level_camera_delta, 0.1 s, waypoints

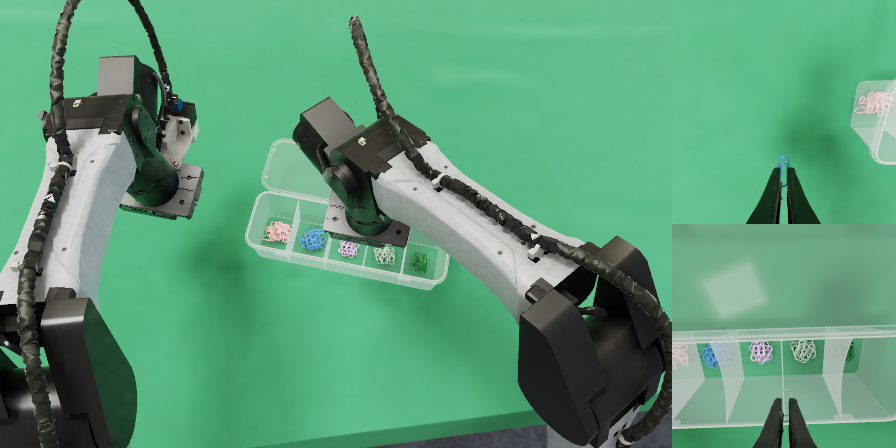R 45 702 299, 6 99 14, 97 -3 -23, 7. L -210 689 332, 4 99 14, 98 -1 -21, 7. Camera 797, 0 91 41, 100 0 0

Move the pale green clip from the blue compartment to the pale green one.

R522513499503496502493 L500500500500500501493
